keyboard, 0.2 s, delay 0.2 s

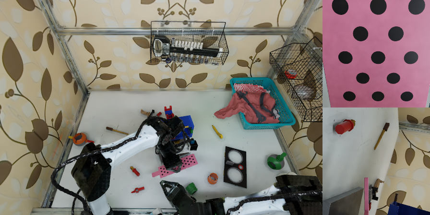R 1 763 226, -67 33 67, -28 -94 18, 29. L 50 764 310, 33 92 -20, 19 -28 -94, 55. Camera 893, -1 78 63, 100 2 0

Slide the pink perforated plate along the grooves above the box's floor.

R> a1 L> x41
